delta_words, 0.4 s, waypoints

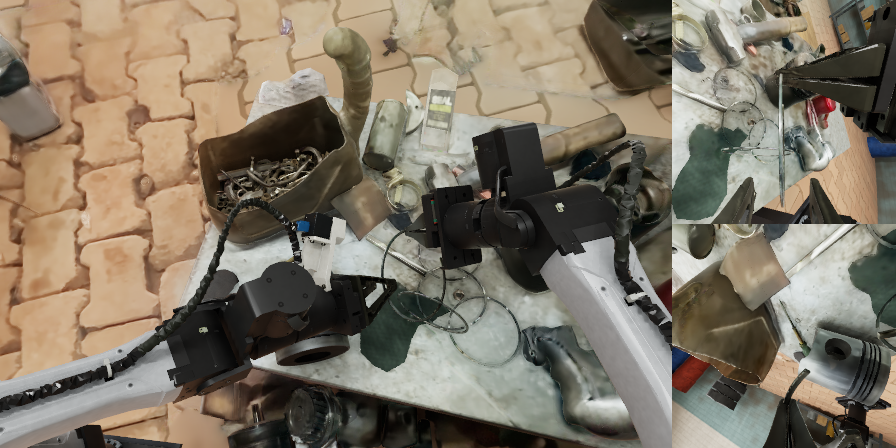R 109 561 274, -52 79 31, 13 44 -89, 3. L 57 564 194, 81 39 43, 54 -78 -32, 40. Camera 776, 0 89 45, 100 0 0

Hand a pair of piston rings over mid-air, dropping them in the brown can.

R right 1 down 3 tipaway 0 close 3 L right 18 down 14 away 9 tipleft 1 close 40
